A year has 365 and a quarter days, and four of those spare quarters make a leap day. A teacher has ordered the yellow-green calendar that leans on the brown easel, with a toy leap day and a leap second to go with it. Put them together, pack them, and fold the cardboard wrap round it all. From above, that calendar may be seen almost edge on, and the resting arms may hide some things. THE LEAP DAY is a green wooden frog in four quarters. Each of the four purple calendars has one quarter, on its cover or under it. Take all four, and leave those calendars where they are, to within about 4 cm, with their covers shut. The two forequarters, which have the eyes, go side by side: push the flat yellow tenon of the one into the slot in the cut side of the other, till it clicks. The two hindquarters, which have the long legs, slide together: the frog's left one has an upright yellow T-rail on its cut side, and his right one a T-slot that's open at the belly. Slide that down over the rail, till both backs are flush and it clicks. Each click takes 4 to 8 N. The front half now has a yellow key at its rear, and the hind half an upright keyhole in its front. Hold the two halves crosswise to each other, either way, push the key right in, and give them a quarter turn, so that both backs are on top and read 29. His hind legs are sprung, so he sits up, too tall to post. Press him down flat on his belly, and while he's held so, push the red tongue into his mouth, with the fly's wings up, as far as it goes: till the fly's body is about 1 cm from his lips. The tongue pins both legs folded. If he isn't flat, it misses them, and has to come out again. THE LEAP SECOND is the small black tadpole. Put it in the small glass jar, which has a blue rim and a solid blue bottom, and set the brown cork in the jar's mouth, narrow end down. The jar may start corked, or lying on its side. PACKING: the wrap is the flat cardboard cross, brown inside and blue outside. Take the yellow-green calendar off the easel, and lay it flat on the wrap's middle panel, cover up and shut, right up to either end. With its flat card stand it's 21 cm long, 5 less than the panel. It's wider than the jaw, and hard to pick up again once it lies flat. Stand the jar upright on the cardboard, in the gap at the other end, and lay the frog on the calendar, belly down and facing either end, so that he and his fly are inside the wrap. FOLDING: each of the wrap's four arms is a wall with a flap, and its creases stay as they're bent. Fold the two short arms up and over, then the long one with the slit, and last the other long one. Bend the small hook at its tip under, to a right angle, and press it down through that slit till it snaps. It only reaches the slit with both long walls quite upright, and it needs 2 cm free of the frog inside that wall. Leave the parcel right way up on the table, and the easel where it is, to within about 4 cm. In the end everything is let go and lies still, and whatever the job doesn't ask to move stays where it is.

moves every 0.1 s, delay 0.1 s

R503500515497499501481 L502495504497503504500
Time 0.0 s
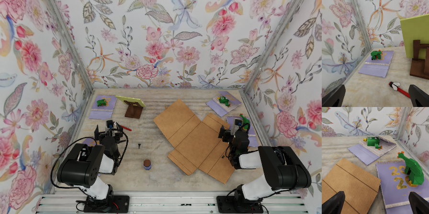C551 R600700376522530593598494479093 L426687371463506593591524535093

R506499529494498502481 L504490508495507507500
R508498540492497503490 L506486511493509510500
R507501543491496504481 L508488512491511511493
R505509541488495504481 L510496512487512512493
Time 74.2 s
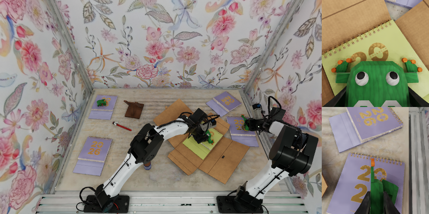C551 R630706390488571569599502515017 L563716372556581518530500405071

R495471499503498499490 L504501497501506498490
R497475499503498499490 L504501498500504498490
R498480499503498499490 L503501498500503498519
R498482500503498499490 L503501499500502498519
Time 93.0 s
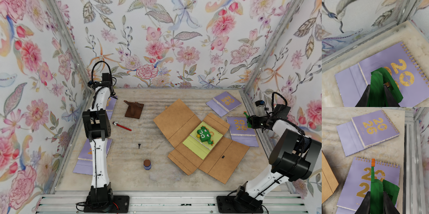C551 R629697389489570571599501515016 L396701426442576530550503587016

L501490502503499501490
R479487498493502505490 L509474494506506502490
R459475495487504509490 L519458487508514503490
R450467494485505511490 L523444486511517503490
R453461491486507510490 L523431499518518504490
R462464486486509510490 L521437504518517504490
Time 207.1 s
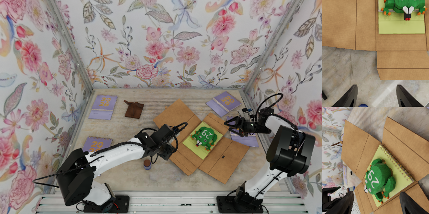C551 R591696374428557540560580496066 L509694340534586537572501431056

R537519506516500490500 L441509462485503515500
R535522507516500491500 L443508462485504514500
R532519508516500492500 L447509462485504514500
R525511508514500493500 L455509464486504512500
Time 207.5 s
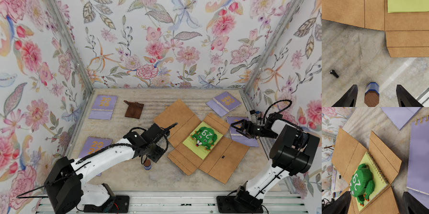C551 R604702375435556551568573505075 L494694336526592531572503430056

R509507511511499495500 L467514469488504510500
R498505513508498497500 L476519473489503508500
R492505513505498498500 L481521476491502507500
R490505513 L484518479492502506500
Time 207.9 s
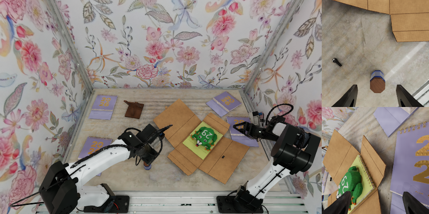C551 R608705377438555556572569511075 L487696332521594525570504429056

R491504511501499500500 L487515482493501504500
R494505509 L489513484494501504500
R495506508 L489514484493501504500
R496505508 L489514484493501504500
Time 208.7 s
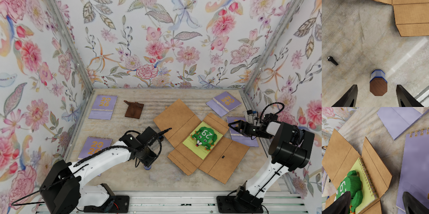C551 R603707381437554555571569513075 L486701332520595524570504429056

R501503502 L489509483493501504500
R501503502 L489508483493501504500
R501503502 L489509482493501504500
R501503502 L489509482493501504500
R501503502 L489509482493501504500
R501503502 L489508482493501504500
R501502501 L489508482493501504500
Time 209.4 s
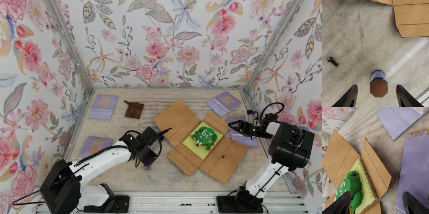C551 R604708382437554556571569513075 L486701332520595524570504429056

L490506484494501504500
L490505485494501504500
L490505485494501504500
L490505485494501504500
L490505485494501504500
L490505485494501504500
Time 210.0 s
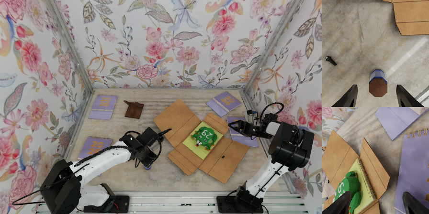C551 R604708382438555556571569512075 L486702331520595523570503428056

L491504486495501503500
L493503490496500502500
L496500494
L498499497
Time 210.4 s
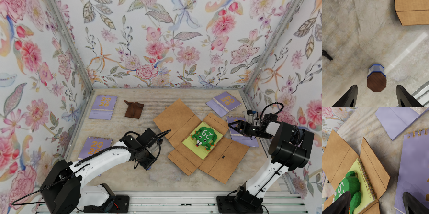C551 R604708382438555556572569512075 L484703328517597519569502428056

L499498498
L499498498
L499498499
L500498499
L500498499
R494502506 L498507498
R488505512 L497515497
R483507517 L496520497
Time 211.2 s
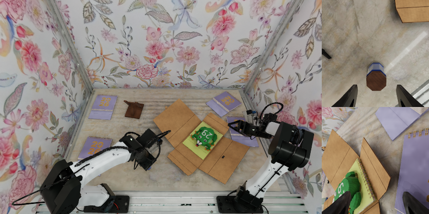C551 R603708382438555556572569512075 L483704328517597518569502428056

R483508520 L500518501
R486508522 L504509505503500497500
R488506523 L505503506503500497500
R493499516 L505500506502499498500
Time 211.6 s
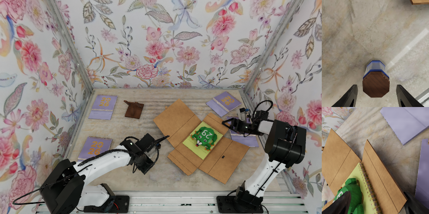C551 R596711387436555554571569513075 L481710326515597517569501428056

R498490509502503499500 L503499504
R500483502507498495495 L502500503
R497478496512492491495 L502500503
R495477494515489489491 L502500503
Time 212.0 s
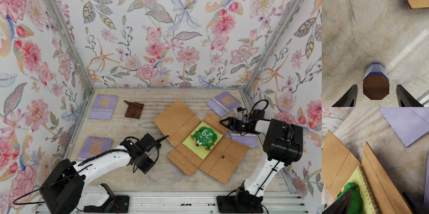C551 R594712389437556554572568512072 L482710326516597517569501428056

R494477493516488488494 L502500503
R493480493515488488492 L502500503
R493482492514488488495 L502500503
R493484492514488488493 L501500503
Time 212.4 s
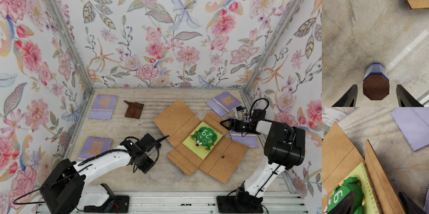C551 R593708387438556554576559527061 L482710326516597517569501428056

R493484492514488489495 L501499502
R493484492514488489493 L501499502
R492484491514487489495
R492485492514487488493
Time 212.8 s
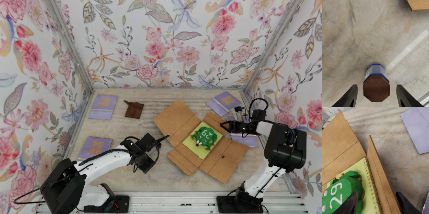C551 R591707384438557554579548540053 L482711327516597518569501428056

R491487493515487488495
R491488493515488488493
R491489493515488488495
R491492493515488489493
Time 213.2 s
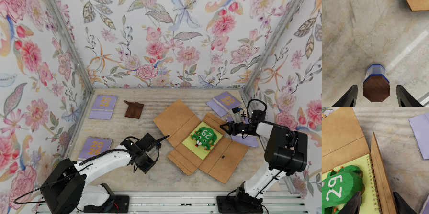C551 R590706382439558554578534552044 L482711327516597518569501428056

R491494493515488489495
R491497492514488489492
R490498491513487489494
R491503492511488490494
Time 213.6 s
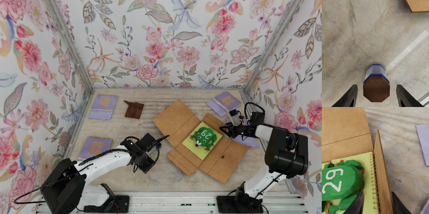C551 R588706380439558555575519563035 L482711327516597518569501428056

R491508492508490492500
R494508494507492493500
R496507495505494494495
R496507496504495495495
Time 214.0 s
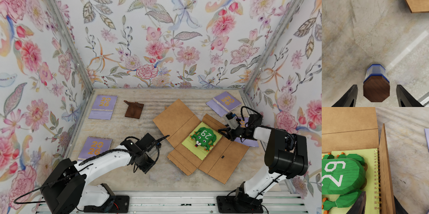C551 R586708378439559553570509571029 L482711327516597518569501428056

R496508496503495496500
R495509494502495497500
R496509495502496498500
R498507497
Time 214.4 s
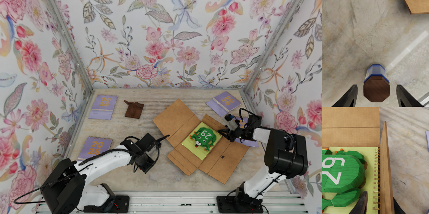C551 R585710378440559554568503573026 L482710327517597518570501428056

R500505499500499499500
R500503500
hold
hold
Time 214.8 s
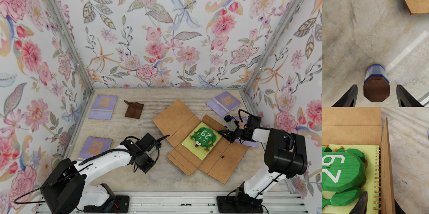C551 R585711377440559554567502574026 L482710327517597518570501428056

hold
L500499500500501500495
L500498500500501500495
L500498500500501500490
L499499499500501500490
L498500498500501500490
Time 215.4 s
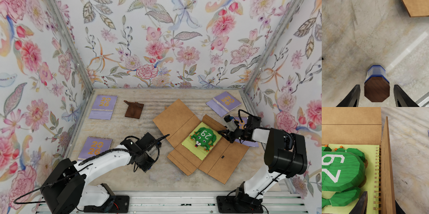C551 R585711377440559553567502574026 L483710327517597518570501428046

L498500498500501500490
L499500498500501501490
L499500497500501500490
L499500497500501500490
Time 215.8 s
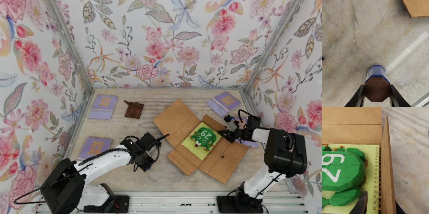C551 R585711377440559553567502574026 L483710327517597519570501428034

L499500497500501500495
L499500497500501500495
L499500497500501500495
L499500497500501501505
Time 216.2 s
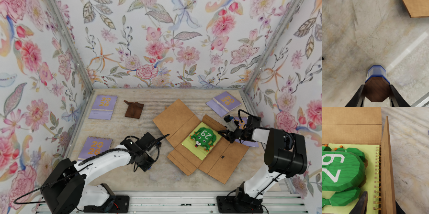C551 R585711377440559553567502574026 L483710327517597519570501428034

L499500498
L499500497
L499500497
L499500497
L499500497
L499500497
L499500497
L499500497
L499500497
L499500498
L499500498
L499500498
hold
L499500498
L499500498
L499500498
hold
L500482500501500499500
L501464501502500498500
L505468517502500498500
L507483530
L505503536
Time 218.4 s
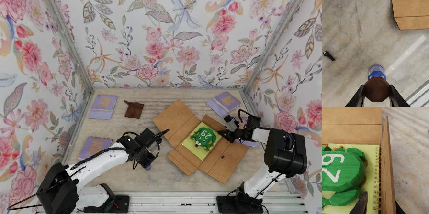C551 R585711377440559553567502574026 L484700330520595522570502429034

L504518536497501503500
L508520538
L511519538501503498500
L511520535502502497500
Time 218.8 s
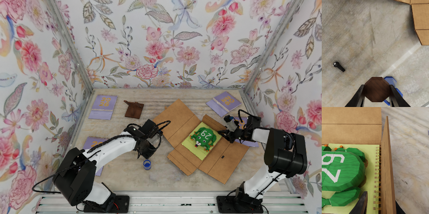C551 R585711377440559553567502574026 L484706341514597518571503430034

L511520529503502497500
L510519524503502497500
L509516521502502497500
L507512516502501497500
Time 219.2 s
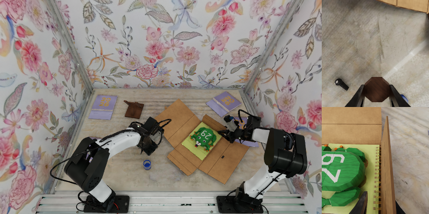C551 R585711377440559553567502574026 L486712348515597519570503429034

L505510511501501497500
L504509507
L502512503499501498500
L500515500
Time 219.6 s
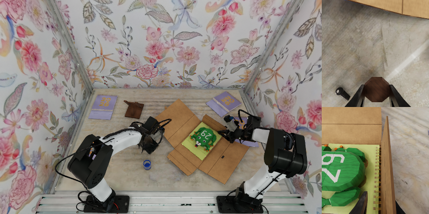C551 R585711377440559553567502574026 L487714351516596521570504429034

L498518497497501500500
L497518496497500500500
L497516497
L498513498
